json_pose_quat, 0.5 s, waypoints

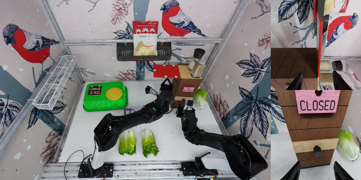R 352 -274 155, 96 -24 -17, -24 -97 0, 61. L 398 -126 332, 96 -26 0, 0 0 100, 51. Camera -130 67 884, 66 0 -75, -2 -100 -1
{"right": {"position": [0.352, -0.274, 0.155], "rotation": [0.081, 0.760, -0.093, 0.638], "gripper": 0.061}, "left": {"position": [0.398, -0.126, 0.332], "rotation": [0.562, 0.562, 0.426, 0.431], "gripper": 0.051}}

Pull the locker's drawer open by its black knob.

{"right": {"position": [0.351, -0.271, 0.149], "rotation": [0.082, 0.755, -0.102, 0.643], "gripper": 0.062}, "left": {"position": [0.397, -0.125, 0.332], "rotation": [0.561, 0.566, 0.427, 0.428], "gripper": 0.052}}
